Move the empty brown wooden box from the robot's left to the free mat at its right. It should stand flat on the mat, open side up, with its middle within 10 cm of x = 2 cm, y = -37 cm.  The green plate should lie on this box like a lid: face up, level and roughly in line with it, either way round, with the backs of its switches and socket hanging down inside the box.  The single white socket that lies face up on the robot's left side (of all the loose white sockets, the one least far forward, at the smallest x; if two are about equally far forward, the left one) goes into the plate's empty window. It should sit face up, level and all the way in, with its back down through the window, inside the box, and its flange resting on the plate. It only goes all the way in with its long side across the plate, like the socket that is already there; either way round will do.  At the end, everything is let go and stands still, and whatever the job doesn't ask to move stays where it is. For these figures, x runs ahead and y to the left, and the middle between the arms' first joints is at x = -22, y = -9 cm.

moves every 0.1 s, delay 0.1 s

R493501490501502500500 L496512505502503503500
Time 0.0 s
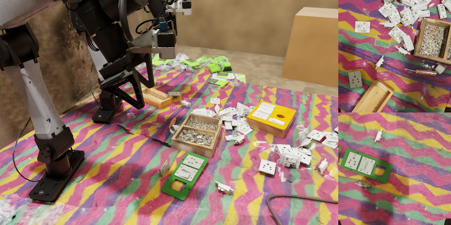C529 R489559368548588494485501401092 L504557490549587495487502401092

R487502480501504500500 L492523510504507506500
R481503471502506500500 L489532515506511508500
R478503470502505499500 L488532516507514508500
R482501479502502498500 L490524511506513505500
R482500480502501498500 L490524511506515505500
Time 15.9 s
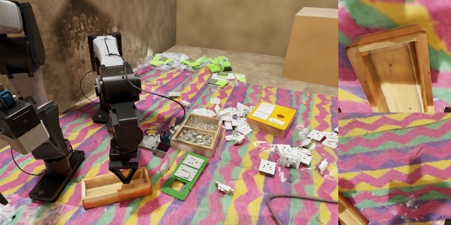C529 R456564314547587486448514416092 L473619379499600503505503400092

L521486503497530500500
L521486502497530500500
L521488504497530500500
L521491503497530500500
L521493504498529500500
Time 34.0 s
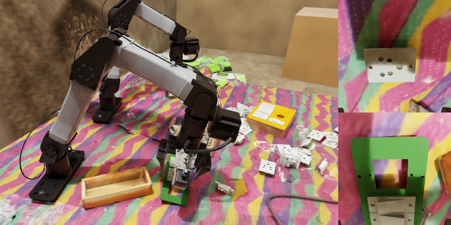C529 R506624381478597507403478511092 L508621523499600500600501501087

L497503503
L497501502
L497500501
L498500501
L498500501
hold
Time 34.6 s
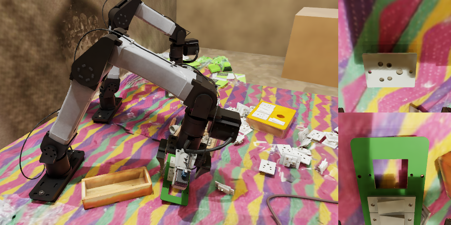C529 R506624381478597507403478511092 L507622523499600500600501502087

hold
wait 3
R500505503501500499500
R500511505502499499500
R496516506
R493517506
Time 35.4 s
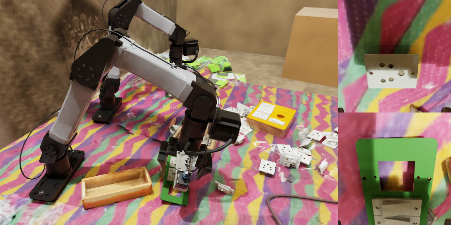C529 R507626381481598506403480511092 L507623523499600499600501503087

R493516506
R493513506
R495511506
R495510506
R495510505
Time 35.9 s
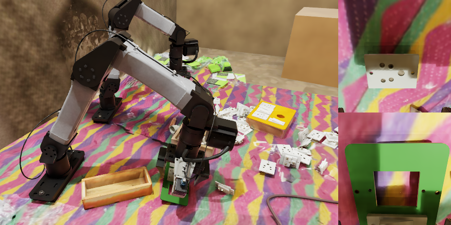C529 R506632382480598506403480511092 L507623523499600499600501503087

R494510505
R495509505
R495506505
R496503505
R497502505
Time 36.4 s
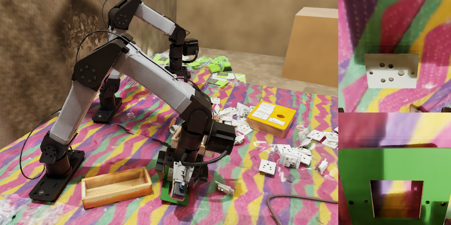C529 R505635382480598506403480511092 L507622523499600499600501503087

R497502505
R497502505
R497502505
R497502505
R497502505
R496501508502500500494
R496500511503500500494
R494499514503499501500
R493498515504499501500
R493498513504500501500
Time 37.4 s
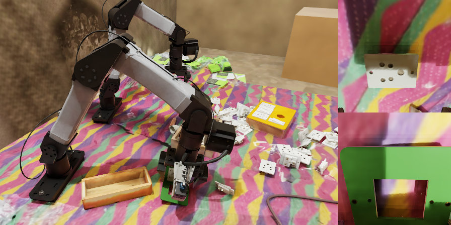C529 R506635382481598506402481510087 L507622523499600499600501503087

R494498511504500501500
R494498511504500500500
R494498511504501500500
R494498511504501501500
R496500508503501501500
R497502505
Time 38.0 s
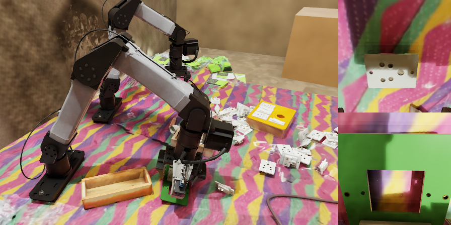C529 R505635384481598507402480510087 L507622523499600499600501503087

R497502503
R497503503
R498503502
R497503502
R497503502
R497503502
R498503502
R498503502
R497503502
R498503502
R498503502501500501469
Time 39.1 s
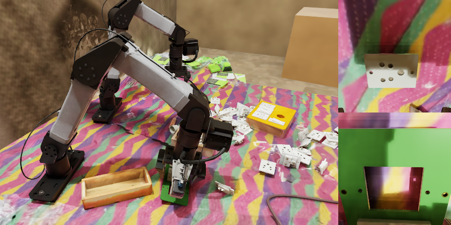C529 R505635385481598508402481510087 L507622523499600500600501503087

R498503502501500501469
R499502500500500501481
R499502500500500500481
R499502500500500500481
R499502500
R498502500
R498502500
R498502500
R498502500
R498502500
R498502500
R498502500
R498492500
R498483500
R499469499
R506457497499499497490
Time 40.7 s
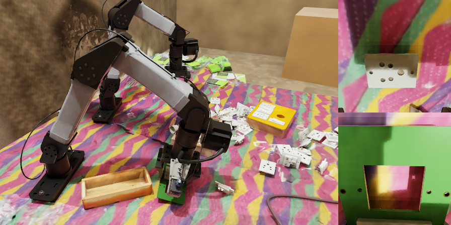C529 R501634386476597510404475509075 L507622523499600500600501503087

R510451494499492491490
R509451492501485487490
R503458491502479487490
R499467490502475488490
R494474490502473489490
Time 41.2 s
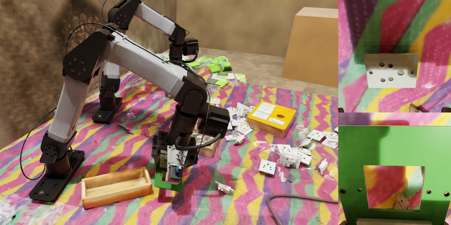C529 R499623387477597510403478496075 L507622523499600500600501503087

R489478489502472491490
R489480488502472491490
R490480487501472491490
R490482487501472490490
R490483486500472490490
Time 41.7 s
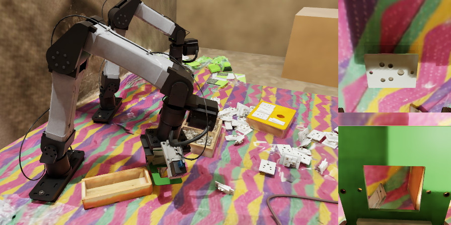C529 R493619386479597510409484463075 L507622523499600500600501503087

R490484485500472490490
R490485485500472491490
R490487485499472491490
R490488486499472491490
R490489486499472491490
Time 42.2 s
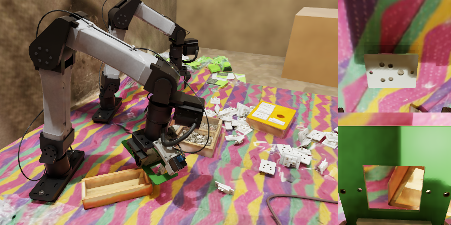C529 R485617385482598509428493431075 L507622523499600500600501503087

R490489485499472491490
R490490485499472491490
R489490486499471491490
R489490486498471491490
R490491486498471491490
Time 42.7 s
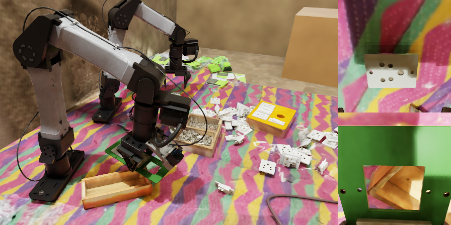C529 R479616383485598509451500413075 L507622523499600500600501503087

R490492486498471491490
R489493486498472492490
R489493487498471492490
R490494487497471492490
R490495487497471492490
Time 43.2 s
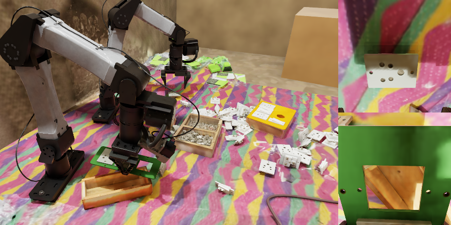C529 R472617381489599508487506401075 L507622523499600500600501503087

R489495487497472492490
R489496486497472492490
R490496487497473493490
R495495488497479494490
R499497489497485495490
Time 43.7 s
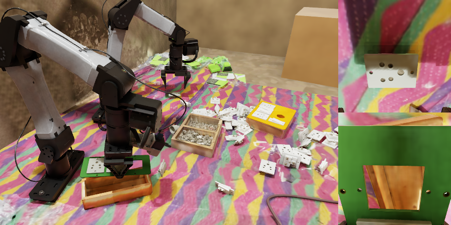C529 R467618380492599507516508402075 L507622523499600500600501503087

R501500490496490495490
R501501491496493495490
R501501491496495496490
R502500491497495496490
R502500490497496496490
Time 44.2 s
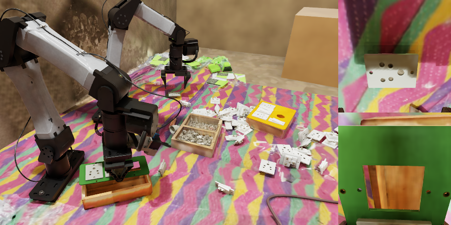C529 R465621380493600506528508404075 L507622523499600500600501503087

R503497491497498496490
R503495491496499496490
R504494491496500496490
R505493491496500496490
R505493491496500496490
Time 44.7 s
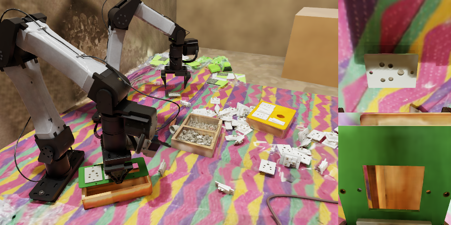C529 R465622379493600506531508405075 L507622523499600500600501503087

R505493491496500496490
R505494492497500496490
R504495495498500498490
R503497497
R504497498
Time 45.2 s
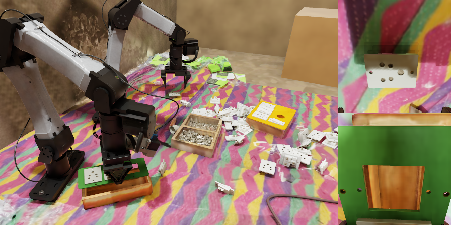C529 R465621378495600504531505405075 L507622523499600500600501503087

R504497499
R503497499
R502498500
hold
hold
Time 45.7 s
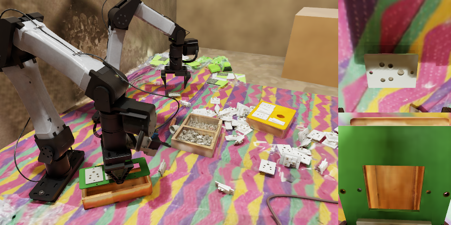C529 R466621377496600503531504405075 L507622523499600500600501503087

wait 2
R501505500
R502510499
R501510499
R497513501
R494515501501500503490
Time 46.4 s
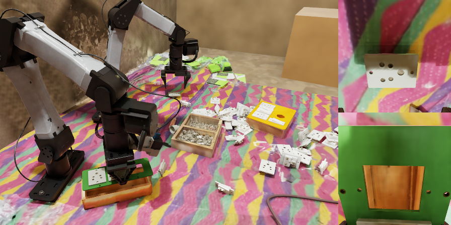C529 R468621376499600502531502405075 L507622523499600500600501503087

R493517502501500503490
R490518503502500504490
R490518503502500504490
R490517503502500505490
R490514503501500505490
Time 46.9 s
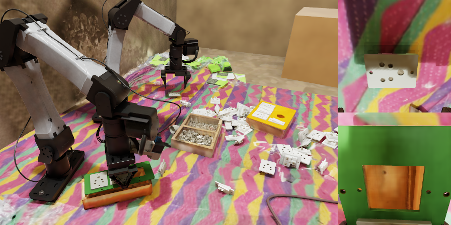C529 R469624376500600502531502405075 L507622523499600500600501503087

R490512503501500504490
R491510503501500504514
R491510503501499504500
R491509503501500504500
R491509503501500504491
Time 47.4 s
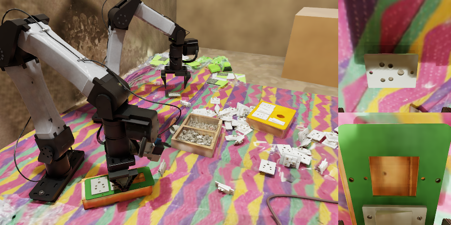C529 R469625376499600502531502405088 L507622523499600500600501503087

R493508503501500503491
R495505502501500502495
R496504501
R496504501
R496504502
R496503502
R496503502
R496503501
R496503501
R496504502
R496503502
R496503502
R496503501
R496497501 L499505508
R496490502 L498510517
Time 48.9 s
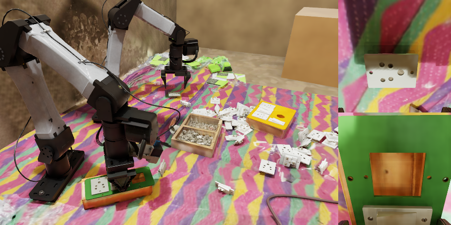C529 R467626376498600502531503405079 L507622524499600500600501503087

R498478501 L497512514
R502466500 L496515506499502503500
R511454492498500493500 L497520499498503504500
R512449487498501490500 L496524498498502504500
R509458488498501491500 L496522497498502504500
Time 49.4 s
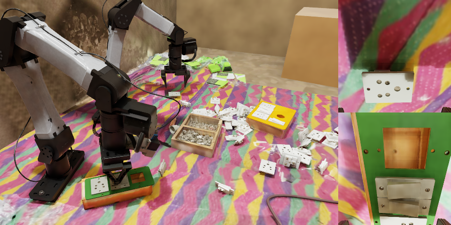C529 R464618376492600504530506405079 L507624528502600501600498504087

R507464480498502490500 L495520497498501504500
R503466473498503489500 L496518498498501504500
R502468474498503489500 L496518497498501504500
R502468473498502487500 L496518497498501504500
R500468470498502487500 L496518497498501504500
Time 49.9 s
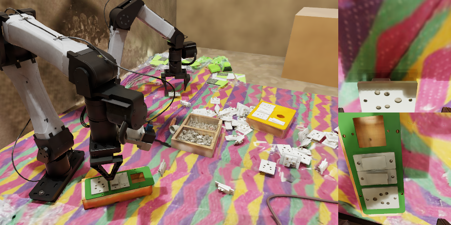C529 R464607367500600502522502403079 L507628528502600501600498504087

R501470473498501487500 L496517497498501504500
R501469473498500487505 L495515497498501504500
R500468471499501486505 L495513497498501503500
R501469473498501487500 L496512497498501503500
R502470473499500487500 L496511497498501503500
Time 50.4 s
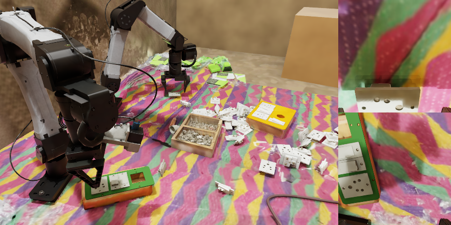C529 R461599353512599499513498401083 L507630528502600501600498504087

R501470472500500487500 L496510498498501503500
R502473474500501488500 L496510498498501503500
R502472473499500488500 L497509498498501503500
R502470471499501487500 L498506499
R502472472499501488500 L499502499
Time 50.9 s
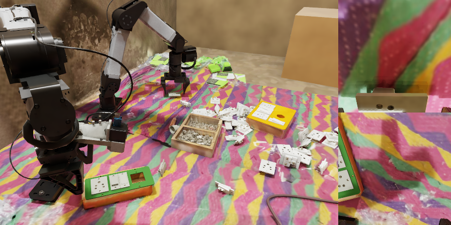C529 R459590341522598499507497400083 L506632528499600499600501504087

R502471472499501487506
R501470470499502487506
R502472472499502487500
R503473474499501487500
R503474477499501488500
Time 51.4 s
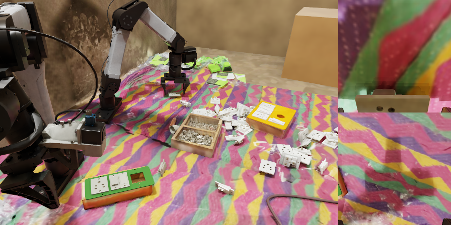C529 R456583328533594497499497400088 L506632527499600499600501503087

R503474478499501489500
R504476481499501490500
R505481488498500491500
R505483490498500492500
R504483492498500493500
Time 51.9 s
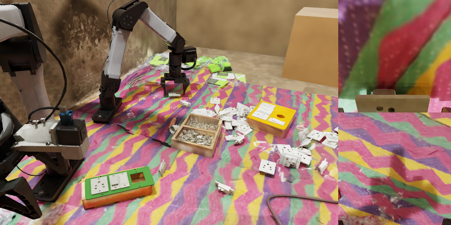C529 R455577320540592496495498400088 L506632527499600499600501503087

R503483490499500493500
R503485491499500493500
R504486491498500493500
R504485493498500494500
R504484493499500494500
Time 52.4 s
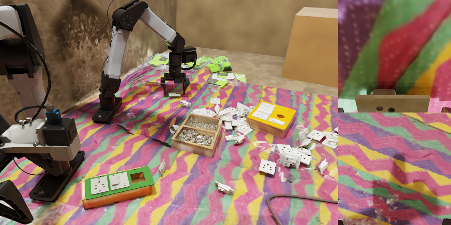C529 R455575316543590496493499400088 L506632527499600499600501503087

R504486494499500495500
R504489496498499495500
R504490499498499495500
R504489500498499496500
R504490501499499496500
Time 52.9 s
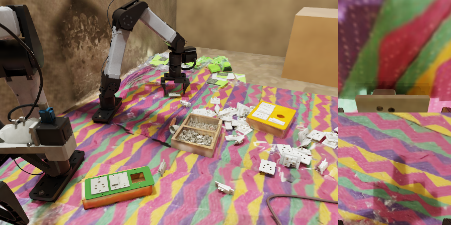C529 R455574314545589496493499400088 L506632527499600499600501503087

R504490500499499496500
R503492499499500497500
R502495499
R501498500
hold
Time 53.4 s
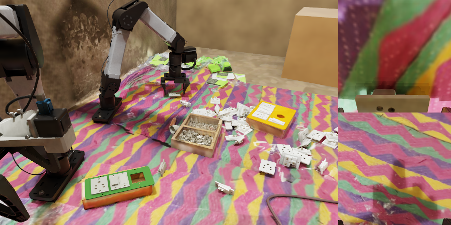C529 R456572314548588495494498400088 L506632527499600499600501503087

hold
hold
hold
L501500501501500500460
L501500501501500500460
L500500500500500500471
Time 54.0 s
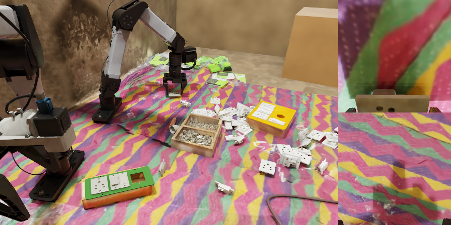C529 R456571314548588495494498400088 L506632527499600499600501503060

L500500500500500500482
L500500500500500500483
L500500500500500500483
L500489500
L500478500
L502465492501503499490
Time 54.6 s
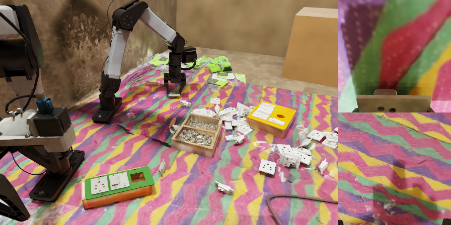C529 R456571314548588495494498400088 L505632527496600498600504503055

L507455485502505495490
L506457474502508494490
L506465466501510494490
L504476468500509495490
L499482465499508497490
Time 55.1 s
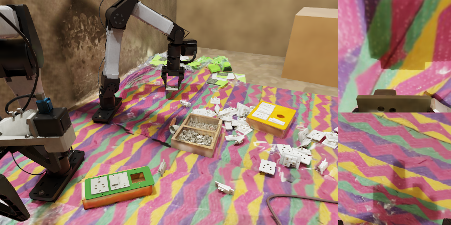C529 R456571314548588495493498400089 L504620518496600498600504494055

L494486461498509499490
L492489462498508499490
L492491461498508499490
L491492459497508499490
L491493461497507500490
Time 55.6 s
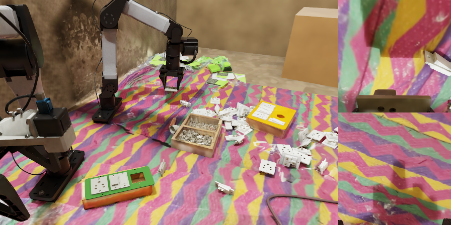C529 R456571314548588495493498400089 L502616501496600496598503479055

L491494460497507499490
L490495458497508499490
L490496461497507500490
L490496461497507500490
L489497459497507500490
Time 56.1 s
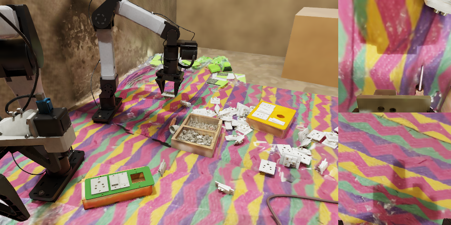C529 R456572314548588495493498400089 L500615487496600494594502467055

L489497462497507500490
L489497461497507500490
L488497459497507500490
L489497462497507500490
L489497462496507499490
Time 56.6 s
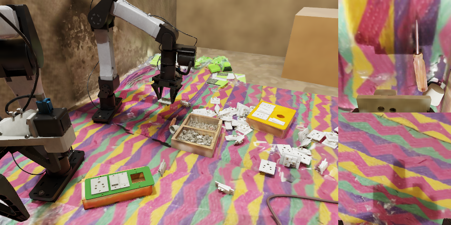C529 R456572314548588495493498400089 L497614471494600493589502454055

L490497460496507499490
L490497462496507500490
L492497460496507499490
L494497457496507499490
L496497459496507499490
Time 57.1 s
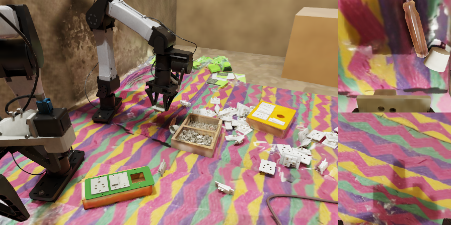C529 R456572314548588495493498400089 L491614456492599491582501443055

L498496457495507499490
L498495455495507498490
L498495457495507498490
L496495457495507499490
L496496455495508499490
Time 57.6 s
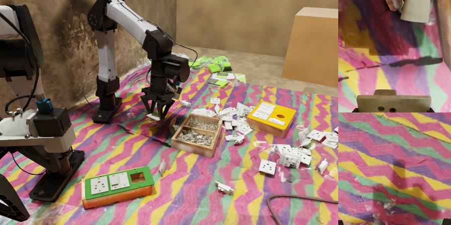C529 R456572314548588495493498400089 L489615441491599489574499433055

L497496457495507499490
L495496455495508499490
L495495454495508499490
L495495456495508499490
L495496456495508499490
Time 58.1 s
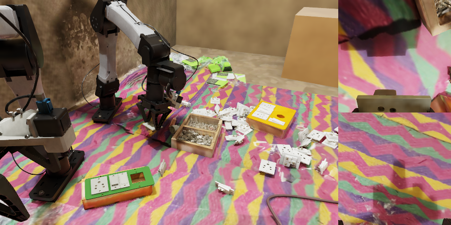C529 R456572314548588495493498400089 L486614425490599487564496424055

L494496454495508499490
L494496456495508499490
L493496455495508499490
L493496453495509499490
L493496456495509499490
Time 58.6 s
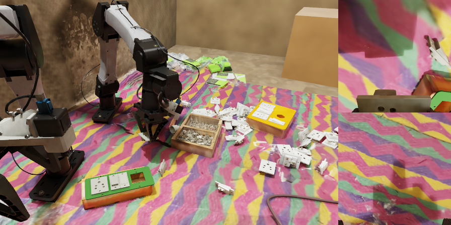C529 R456572314548588495493498400089 L484614409490598484555492417055

L491497457495509499490
L491497456495510499490
L491497459496509500490
L490498460496510500490
L491498465497509500490
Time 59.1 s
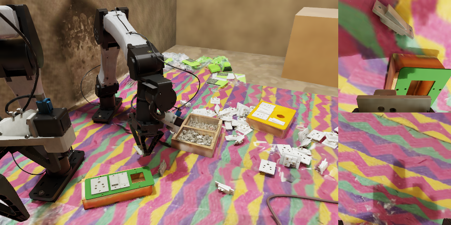C529 R456572314548588495493498400089 L482614392490597480545487412055

L491498467496509500490
L492498472497508500490
L493498478497507500490
L494501482498506500490
L494503485498505500490
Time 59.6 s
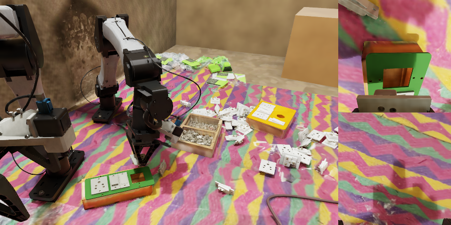C529 R456572314548588495493498400089 L480614382489597479538484409055

L494505487498504500490
L494506488498504500490
L494506488498504500490
L495507487498504500490
L495506488498504500490
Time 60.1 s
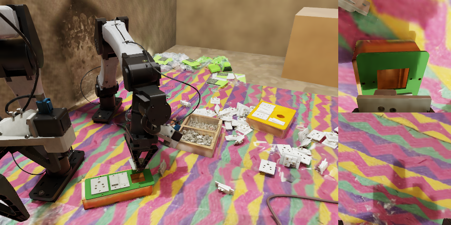C529 R456572314548588495493498400089 L479616380488597479536485408055

L496502489498503500490
L496499490497503500490
L497498490497503500490
L497498490497502500490
L496498491498502500490
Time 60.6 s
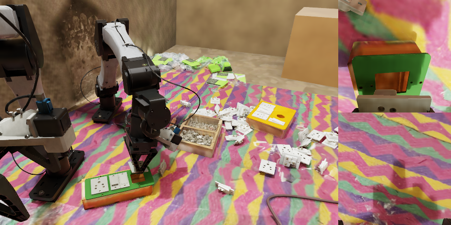C529 R456572314548588495493498400089 L479618379488597479535485407055

L497499493
L498500495
hold
hold
hold
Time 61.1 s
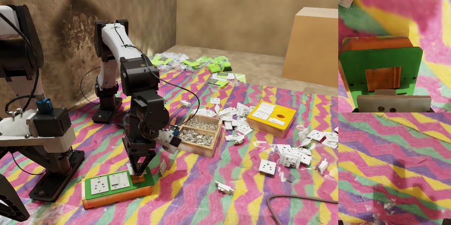C529 R456572314548588495493498400089 L478618377488597478533483407055

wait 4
L500502501
L500504502
L500506502
L499509503
L499511505
L498514508
L498513509
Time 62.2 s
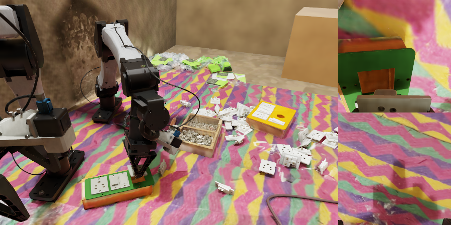C529 R456572314548588495493498400089 L479618376489596476533481408055

L498511510
L499509510
L500508510
L500507510
L500506510
